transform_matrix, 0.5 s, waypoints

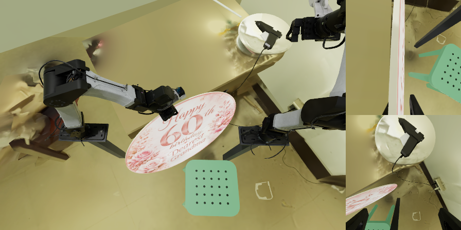R 275 -442 314, 48 0 -88, 3 -100 2, 95. L 106 -5 13, 14 -55 -83, -84 -51 19, 20. Camera -224 -14 839, 35 2 -94, 2 -100 -1
right matrix: 0.877 0.026 0.480 0.275 0.030 -1.000 -0.002 -0.442 0.480 0.016 -0.877 0.314; gripper: 0.095
left matrix: 0.522 -0.841 0.142 0.106 -0.667 -0.507 -0.546 -0.005 0.531 0.190 -0.826 0.013; gripper: 0.020

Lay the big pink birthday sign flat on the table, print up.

left matrix: 0.525 -0.841 0.132 0.106 -0.650 -0.496 -0.575 -0.019 0.550 0.216 -0.807 0.014
